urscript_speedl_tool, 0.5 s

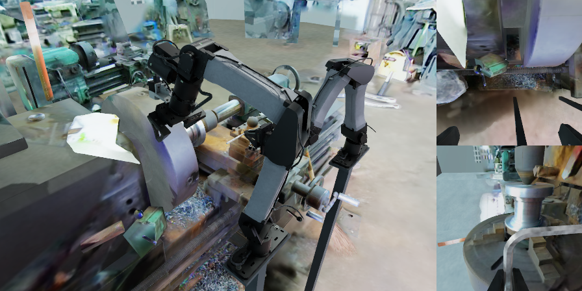R 107 568 923, -72 15 68, 10 99 -12, 9. L -122 402 672, -32 90 30, 69 1 72, 92. Camera 1787, 0 56 83, 100 0 0

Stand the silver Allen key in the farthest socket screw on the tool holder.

speedl(in_tool([0.000, 0.005, 0.001, 0.00, 0.00, 0.00]), a=5) # right
rq_move(255) # right
speedl(in_tool([0.000, 0.000, 0.000, 0.00, 0.00, 0.00]), a=5) # left
rq_move(0) # left
